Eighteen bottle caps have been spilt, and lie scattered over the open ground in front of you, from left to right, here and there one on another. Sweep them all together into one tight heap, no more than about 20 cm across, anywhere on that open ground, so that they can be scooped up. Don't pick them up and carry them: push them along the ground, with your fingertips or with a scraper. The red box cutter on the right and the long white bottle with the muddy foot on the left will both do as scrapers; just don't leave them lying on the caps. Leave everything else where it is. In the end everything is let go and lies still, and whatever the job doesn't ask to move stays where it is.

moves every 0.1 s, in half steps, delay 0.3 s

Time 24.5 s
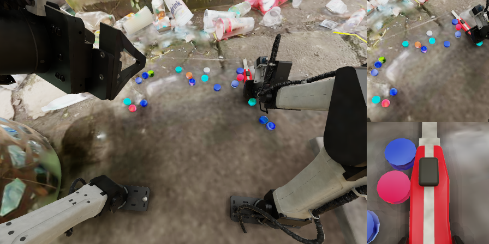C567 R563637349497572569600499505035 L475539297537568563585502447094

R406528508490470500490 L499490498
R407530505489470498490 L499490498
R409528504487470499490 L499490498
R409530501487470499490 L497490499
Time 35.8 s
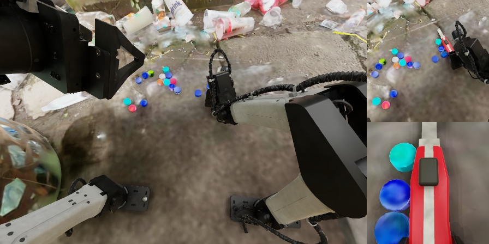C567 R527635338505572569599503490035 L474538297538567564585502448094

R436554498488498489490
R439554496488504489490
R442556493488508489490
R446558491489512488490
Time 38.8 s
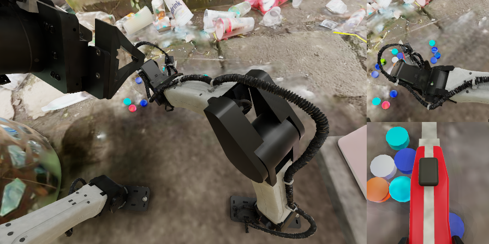C567 R484629342502575566600501497035 L474538297538567564585502448094

R518504498504510492490
R519504499504510492490
R519504499504510492490
R518504498504510492490
R518504498504510492490
R519504499504510492490
R519456499506510491490
R519408499509510492490
R517412500509510492490
R517434500508510494490
R520484494503510491490
R524522489497508485490
R524530489497508485490
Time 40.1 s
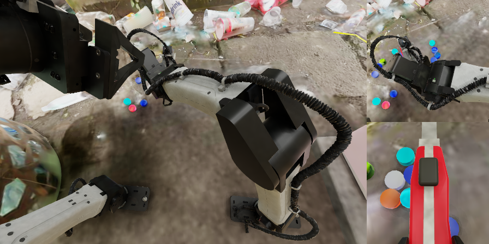C567 R483615344500572570600504496035 L474538297538567564585502448094

R520526491498508487490
R520526491498508487490
R519526492498508487490
R519526492498508487490
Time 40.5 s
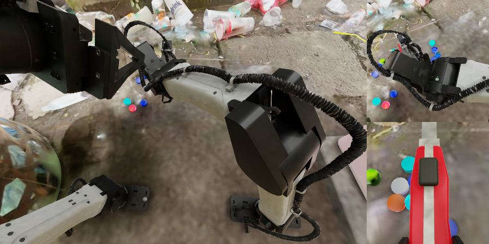C567 R483614343500572569600503496035 L474538297538567564585502448094

R520526494498508487490
R520524494499508488490
R518524495499508488490
R518524495499508488490
R518524495499508488490
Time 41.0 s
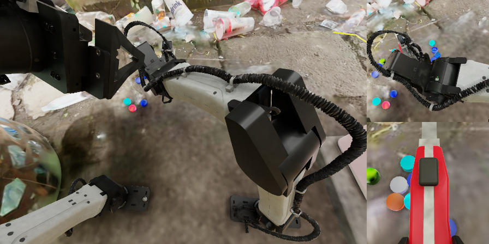C567 R483615343501573569600503496035 L474538297538567564585502448094

R518524495499508488490
R518524495499508488490
R517524493499508488490
R513524494499506491490
R511524495497504492490
R509526496496504493490
R508526494497504495490
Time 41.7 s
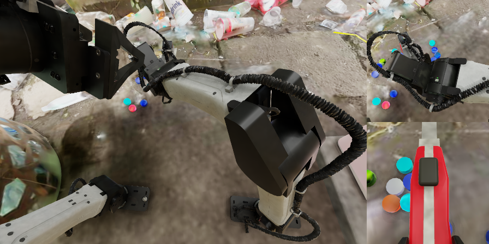C567 R484614343504571570600500494035 L474538297538567564585502448094

R507526496497502495490
R507526496497502495490
R507526496495502496490
R507526496495502496490
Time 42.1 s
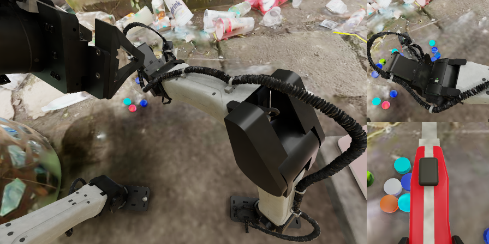C567 R485614343505571570600499494035 L474538297538567564585502448094

R534528494495504496490
R564530491497504495490
R589528488497504495490
R597506497501506502490
R592482510507504507490
R584478510510502510490
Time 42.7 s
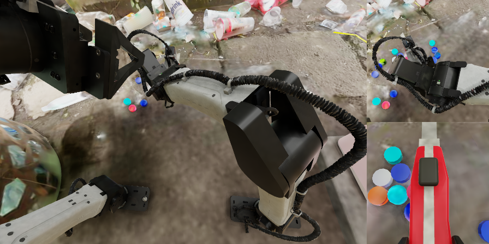C567 R491621338509575566600494493035 L474538297538567564585502448094

R579486507508500509490
R580496504506498505490
R580498504506498505490
R580498504506498505490
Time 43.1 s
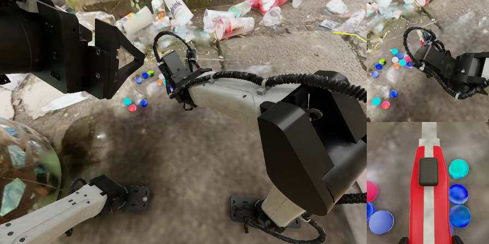C567 R507620338512574566599495487035 L474538297538567564585502448094

R577502503504496507490
R574510506504496507490
R554534505502494506490
R535556505500494507490
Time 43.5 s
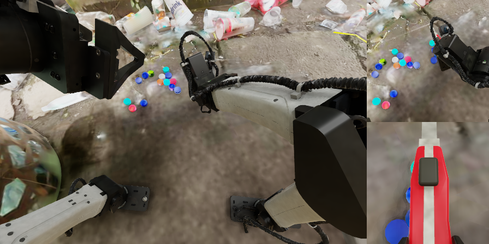C567 R522621336514574566599495484035 L474538297538567564585502448094

R510572508500492507490
R500586510497492507490
R497586509496494505490
R499576506496496505490
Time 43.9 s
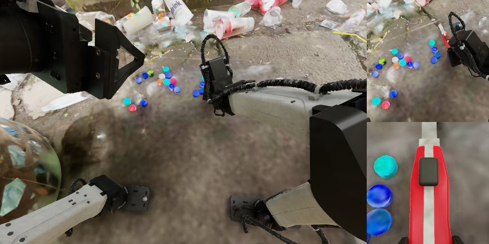C567 R530626336514575565599496484035 L474538297538567564585502448094

R502558506501496504490
R503550508503496505490
R505556504
R506564498
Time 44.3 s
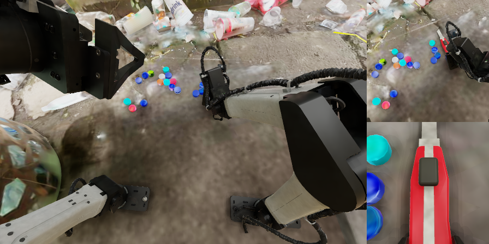C567 R529636336512576564599496485035 L474538297538567564585502448094

R490560492493488500490
R471554486488480501490
R448550480484474498490
R424548481486472500490
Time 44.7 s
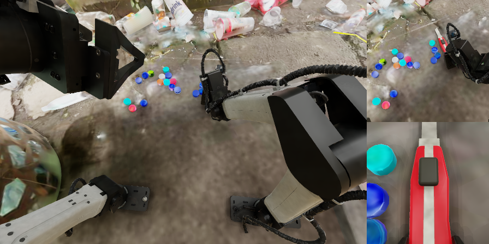C567 R528637340511571569599499485035 L474538297538567564585502448094

R406548482486474500490
R400550481484478498490
R414550481484488498490
R428552479483498497490
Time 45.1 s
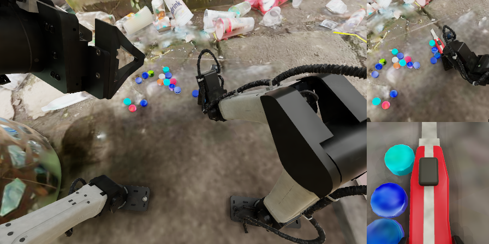C567 R520637340505571570600499494035 L474538297538567564585502448094

R445554477483506497490
R455554477483510497490
R464554476483514497490
R468556478483516497490
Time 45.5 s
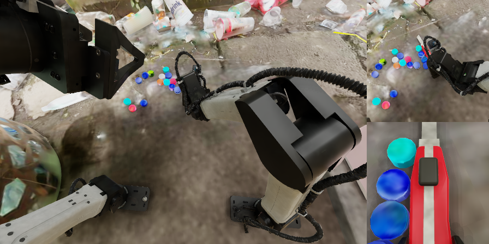C567 R505637341501571571600500499035 L474538297538567564585502448094

R469556475482518495490
R469558475482518495490
R471558471482522495490
R471560471482522495490
